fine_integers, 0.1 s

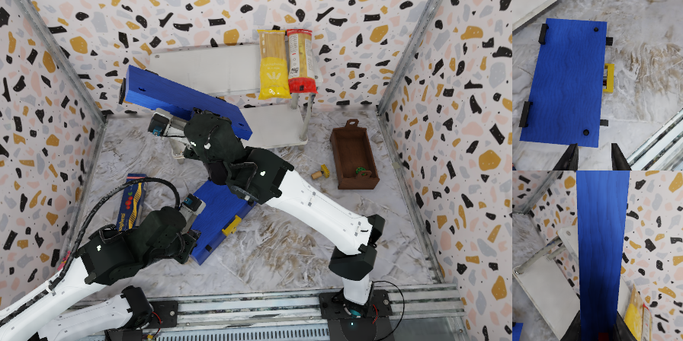R 329 95 458, 90 37 -22, 39 -50 78, 23. L 158 132 226, 51 -38 -77, -60 -80 1, 29. Camera -121 -12 949, 53 -3 -85, -5 -100 0
32862,9484,45840,17670,13533,17204,2342,15815,13176,22604,26265,-8720,9390,2911

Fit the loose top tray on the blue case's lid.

31588,8323,43572,20692,12208,18212,0,15900,13239,22776,26268,-8675,9438,2970
